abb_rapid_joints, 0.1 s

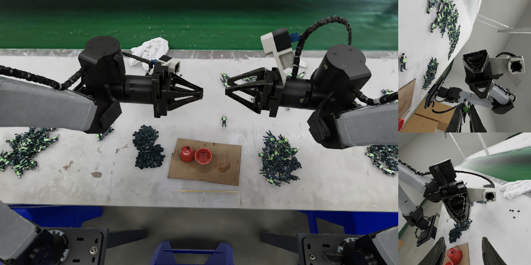R joints 17 105 35 62 -65 26, 314 -58 144, 15 99 -6, 82 -16 -55, 45. L joints -23 111 44 51 66 -95, 310 13 125, 1 -99 -11, 33 -10 94, 11. Camera 58 -4 548, 36 3 -93, 2 -100 -2
T_ROB_R: MoveAbsJ [16.7,105.2,35.1,62.4,-64.7,26.4], vmax, fine, tool0;
T_ROB_R: g_MoveTo 45.3;
T_ROB_L: MoveAbsJ [-22.9,110.6,43.7,50.7,66.0,-94.5], vmax, fine, tool0;
T_ROB_L: g_MoveTo 11.5;

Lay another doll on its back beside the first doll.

T_ROB_R: MoveAbsJ [13.9,95.5,39.2,22.7,-59.0,8.0], vmax, fine, tool0;
T_ROB_R: g_MoveTo 45.4;
T_ROB_L: MoveAbsJ [-23.1,104.5,52.5,8.9,60.6,-66.5], vmax, fine, tool0;
T_ROB_L: g_MoveTo 0.0;
